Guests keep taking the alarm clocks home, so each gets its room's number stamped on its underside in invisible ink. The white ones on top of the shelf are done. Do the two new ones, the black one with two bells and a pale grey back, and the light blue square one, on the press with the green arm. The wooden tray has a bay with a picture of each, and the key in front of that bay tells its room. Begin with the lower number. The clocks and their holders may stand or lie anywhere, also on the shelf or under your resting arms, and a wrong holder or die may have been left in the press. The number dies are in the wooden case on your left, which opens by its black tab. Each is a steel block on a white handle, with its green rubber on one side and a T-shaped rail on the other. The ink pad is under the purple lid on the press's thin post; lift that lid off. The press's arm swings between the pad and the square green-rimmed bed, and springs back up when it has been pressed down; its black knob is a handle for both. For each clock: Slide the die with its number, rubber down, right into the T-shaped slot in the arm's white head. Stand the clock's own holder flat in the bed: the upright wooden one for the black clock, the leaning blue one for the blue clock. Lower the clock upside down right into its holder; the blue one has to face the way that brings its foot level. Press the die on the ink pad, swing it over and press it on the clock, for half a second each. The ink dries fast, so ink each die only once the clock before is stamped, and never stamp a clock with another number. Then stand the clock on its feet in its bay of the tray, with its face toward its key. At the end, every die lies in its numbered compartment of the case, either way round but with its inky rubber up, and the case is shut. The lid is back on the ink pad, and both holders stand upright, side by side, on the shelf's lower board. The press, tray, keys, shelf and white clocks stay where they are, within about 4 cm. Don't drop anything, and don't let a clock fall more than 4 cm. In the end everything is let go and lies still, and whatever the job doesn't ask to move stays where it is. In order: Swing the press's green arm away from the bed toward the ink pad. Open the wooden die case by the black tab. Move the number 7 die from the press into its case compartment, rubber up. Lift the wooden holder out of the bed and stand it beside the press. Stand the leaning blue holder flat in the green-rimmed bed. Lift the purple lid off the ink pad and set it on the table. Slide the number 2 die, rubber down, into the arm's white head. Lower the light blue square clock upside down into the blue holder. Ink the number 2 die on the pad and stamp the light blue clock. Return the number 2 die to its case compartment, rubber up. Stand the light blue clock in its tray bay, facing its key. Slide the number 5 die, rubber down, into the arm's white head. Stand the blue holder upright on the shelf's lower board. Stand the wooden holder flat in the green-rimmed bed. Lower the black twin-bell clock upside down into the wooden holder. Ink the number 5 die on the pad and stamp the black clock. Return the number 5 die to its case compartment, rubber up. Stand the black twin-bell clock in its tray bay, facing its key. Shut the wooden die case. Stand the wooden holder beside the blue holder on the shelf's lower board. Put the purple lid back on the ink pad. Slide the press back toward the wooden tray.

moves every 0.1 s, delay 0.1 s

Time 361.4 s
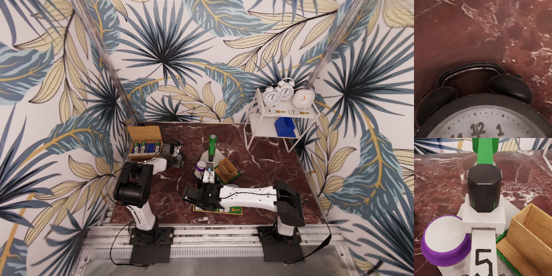C552 R513680336504544589600500495020 L460718371515581557596502472086

L505492510507502497490
L505494509507502497490
L504497509506501497490
L504499508506501497490
L503501506504501498490
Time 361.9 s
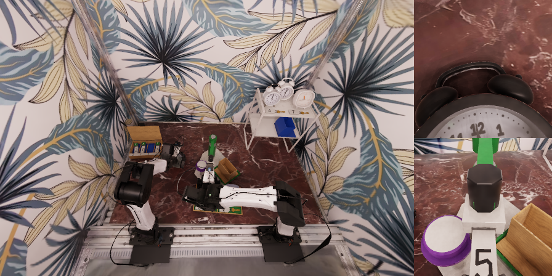C552 R513680336504544589600501495020 L461719372516579559596502471086

L503500504503501498490
L502499502502501498490
L502499501
L502499501
L502499501
L502499501
